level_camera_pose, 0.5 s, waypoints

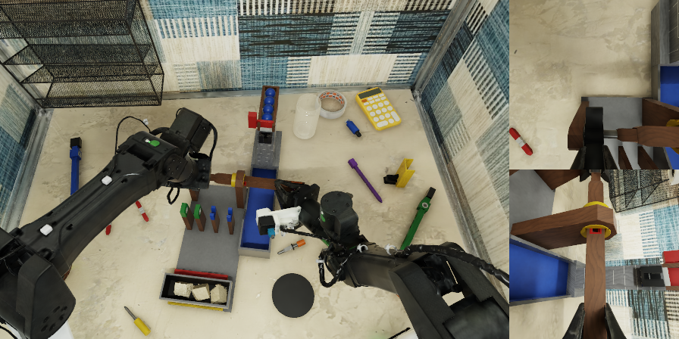R 51 716 355, -60 27 75, 4 -93 36, 18. L -144 694 373, 4 93 37, 99 0 -12, 16. Camera 827, -1 87 49, 100 1 0
R513679339440527575504407536018 L464674343504593537599500488016

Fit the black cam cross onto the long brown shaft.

R510679339437526573504407537000 L464673343504593537599500488000
